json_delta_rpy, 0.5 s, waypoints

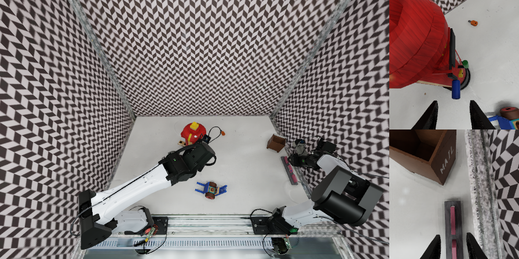R 312 -503 69, 49 -3 -87, -3 -100 1, 33. L 266 60 236, 71 -16 -69, -45 -86 -26, 39. Camera -44 66 797, 63 1 -78, 0 -100 -1

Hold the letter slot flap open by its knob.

{"right": {"position": {"x": 0.0, "y": 0.3, "z": 0.0}, "grip": 0.35}, "left": {"position": {"x": 16.6, "y": -6.7, "z": -18.7}, "rotation": {"roll": 0.2, "pitch": 0.2, "yaw": -0.8}, "grip": 0.42}}
